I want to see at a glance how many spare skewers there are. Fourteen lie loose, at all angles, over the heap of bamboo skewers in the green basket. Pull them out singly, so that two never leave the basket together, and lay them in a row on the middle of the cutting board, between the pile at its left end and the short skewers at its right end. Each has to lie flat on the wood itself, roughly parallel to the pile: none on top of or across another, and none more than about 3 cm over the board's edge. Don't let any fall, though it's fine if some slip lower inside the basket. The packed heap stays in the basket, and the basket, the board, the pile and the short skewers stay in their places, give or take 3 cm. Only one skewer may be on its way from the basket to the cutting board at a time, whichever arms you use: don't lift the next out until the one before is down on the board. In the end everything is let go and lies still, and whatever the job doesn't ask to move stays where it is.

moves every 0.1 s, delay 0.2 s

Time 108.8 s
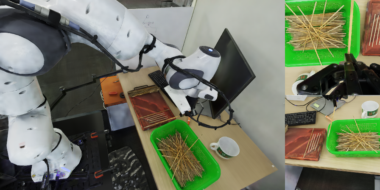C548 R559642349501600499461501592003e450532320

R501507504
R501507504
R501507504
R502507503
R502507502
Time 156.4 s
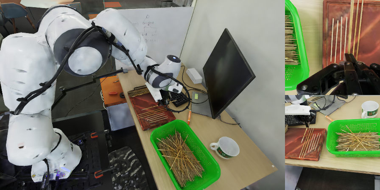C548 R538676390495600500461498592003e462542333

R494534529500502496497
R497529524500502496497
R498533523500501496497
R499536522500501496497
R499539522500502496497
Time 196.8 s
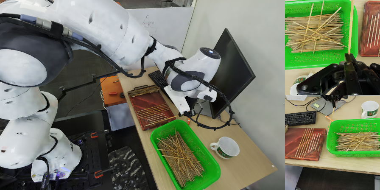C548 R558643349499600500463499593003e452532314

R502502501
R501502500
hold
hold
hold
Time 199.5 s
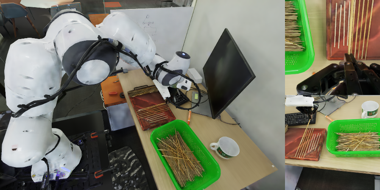C548 R550670392498600502463497593003e467545330

R500523529
R500527533
R501521525
R501525526
R502527525498499498497
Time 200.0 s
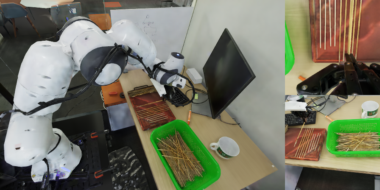C548 R547679404498600502463497593003e471551336

R502531528498499498497
R503525522498500498497
R504529520498500498497
R505533519498500498497
R505536519498500497497
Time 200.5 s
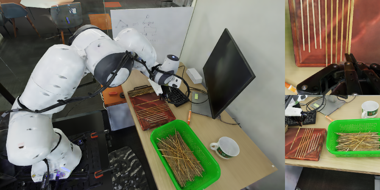C548 R545688414497600502462497593003e475559342

R505531515498500497497
R505529511498500497497
R506525507498500498497
R507521504498499498497
R507518503498499498497
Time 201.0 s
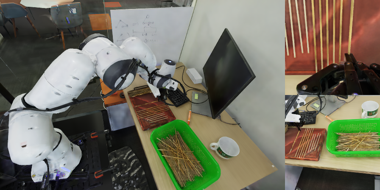C548 R544700419497600502463497593003e478568348

R506516503498499497497
R505513502498499497497
R505511502499500497497
R505509502
R505509501
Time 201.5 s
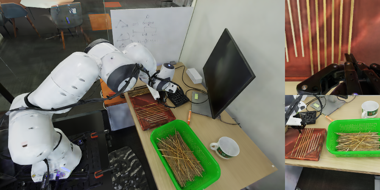C548 R545707420497600501462498593003e479573350

R504509501
R504506501
R504504501498499498497
R504501500498499498497
R504499500498499498497
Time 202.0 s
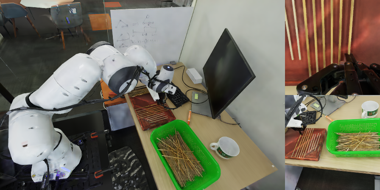C548 R545711421497600502463497593003e480575351

R504499499498499498497
R504499499498499498497
R502499499
R501500499
hold
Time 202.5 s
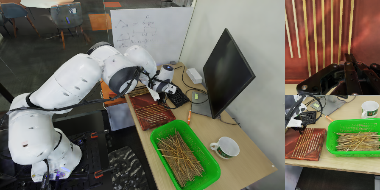C548 R545711421498600501462498592003e480576351

hold
hold
hold
R499500499500500500514
R499500499500500500506
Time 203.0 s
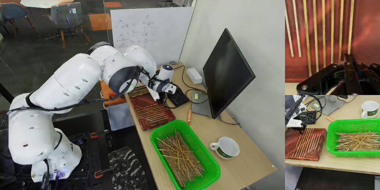C548 R546711421499600501462499592003e480576351

R499500499500500500505
hold
hold
hold
hold
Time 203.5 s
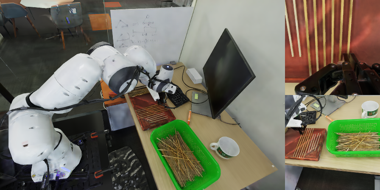C548 R546711421500600500462499592009e480576351

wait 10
R501476498500503501500
R502453495500505501500
R508442477500511502515
R510438458500517504515
R510449446501518506513
R507462443501518506500
R504472447502516506500
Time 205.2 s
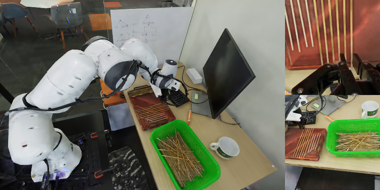C548 R550700418501600500470500595020e478569348

R497483465502512505500
R497485468502511505500
R498485468502512505500
R502483462502514505500
R501485469502511505500
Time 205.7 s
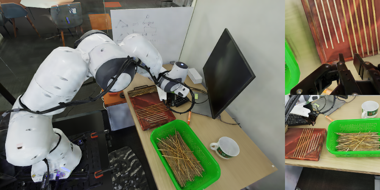C548 R556690400498600501488499599024e478560339

R502486467502511505500
R503488466502512505500
R504489461502514505500
R502490470502511505500
R502492469503511505500
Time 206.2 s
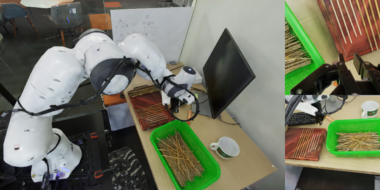C548 R561687387496600502502498600024e478557334

R503494468503512505500
R505496463503514505500
R503496471503511505500
R504497470503511505500
R505499470503512505500
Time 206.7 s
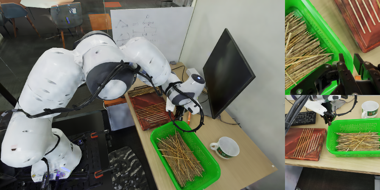C548 R566687371493600503519498598024e479556329

R507501466503514505500
R505500475503511504500
R507502473504511504500
R509504472504512504500
R511506467504514505500
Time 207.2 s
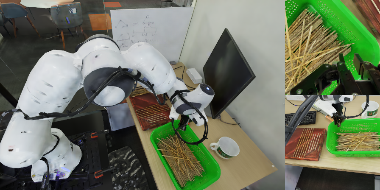C548 R570688358492600504532499595024e480556324

R510506475504511504500
R513506475504511504500
R515507474504512504500
R518508470504514504500
R515506478504511504500
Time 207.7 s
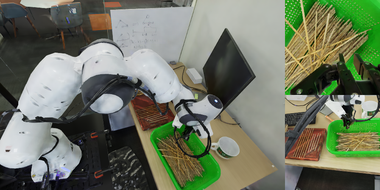C548 R573689345490599506545499589024e482557320

R517507476504511504500
R518507474505512504500
R520508469505514504500
R517507477505511503500
R518508475505511503500
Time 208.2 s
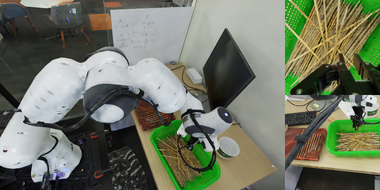C548 R578691331489599509559500581024e485561315

R518509475504512503500
R519509473504513504500
R518509478505511503500
R516512483505509503500
R514514488505507502500
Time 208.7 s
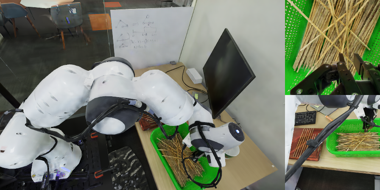C548 R582693318488599510569501572024e488565311

R513514492504505502500
R512513495504504502500
R511511497504504502500
R510509499505504502500
R509508499505503501500
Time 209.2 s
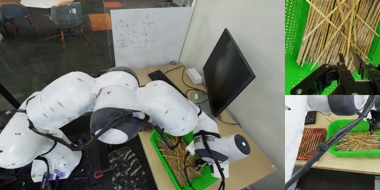C548 R585698310488599512575501566024e491570308

R509507499505503501500
R508507498505503501500
R508506499504503501500
R507505501504502501500
R507503504504501501500
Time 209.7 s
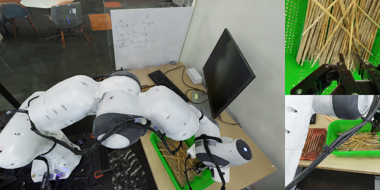C548 R587701307488598513577501564024e492573307

R506502506505501501500
R506501506505501501500
R505501506505501501500
R505501506504501501500
R504501505504500501500
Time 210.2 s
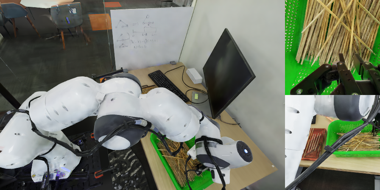C548 R587701306488598513578501563024e493574306

R503501504
R502501502
R501501501
hold
hold
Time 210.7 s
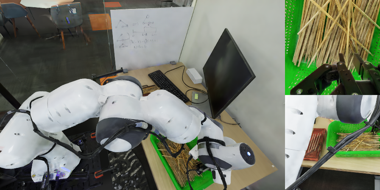C548 R588702308487598516578501562024e494576306

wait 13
R499504501
R498508502
R498512502
R498513503
R499515503
